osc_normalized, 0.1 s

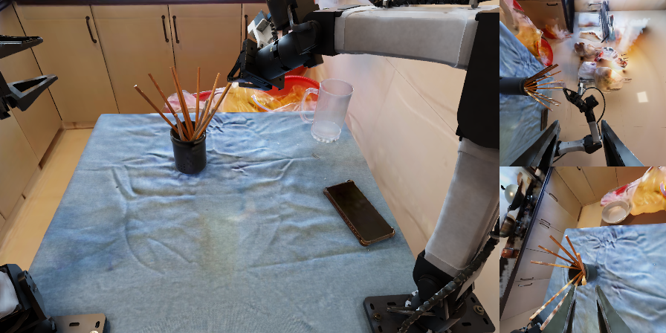R 413 -13 221, 51 59 -63, 27 -80 -53, 27. L 289 289 318, 71 -71 0, 2 1 100, 55. Camera -195 26 544, 73 -9 -68, -8 -100 4

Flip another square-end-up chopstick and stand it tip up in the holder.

[-0.002, 0.030, -0.044, -0.003, 0.008, 0.008, 0.41, 0.000, 0.000, 0.000, 0.000, 0.000, 0.000, -0.20]
